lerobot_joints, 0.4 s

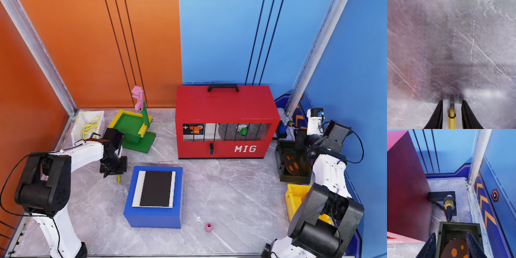R joints -31 88 62 -6 -26 -15, 419 -472 218, 88 -1 -48, -2 -100 -2, 38. L joints -9 108 66 -38 -2 -13, 364 252 16, 18 1 -98, 7 -100 0, 24. Camera -127 -58 873, 65 -1 -76, -1 -100 0
{"right_j1.pos": -31.0, "right_j2.pos": 87.8, "right_j3.pos": 62.1, "right_j4.pos": -6.5, "right_j5.pos": -26.5, "right_j6.pos": -14.8, "right_grip.pos": 41, "left_j1.pos": -9.3, "left_j2.pos": 108.5, "left_j3.pos": 66.5, "left_j4.pos": -37.6, "left_j5.pos": -2.1, "left_j6.pos": -12.5, "left_grip.pos": 26}

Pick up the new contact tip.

{"right_j1.pos": -30.8, "right_j2.pos": 88.1, "right_j3.pos": 63.1, "right_j4.pos": -5.7, "right_j5.pos": -27.8, "right_j6.pos": -15.2, "right_grip.pos": 40, "left_j1.pos": -9.3, "left_j2.pos": 108.5, "left_j3.pos": 66.5, "left_j4.pos": -37.6, "left_j5.pos": -2.1, "left_j6.pos": -12.5, "left_grip.pos": 26}
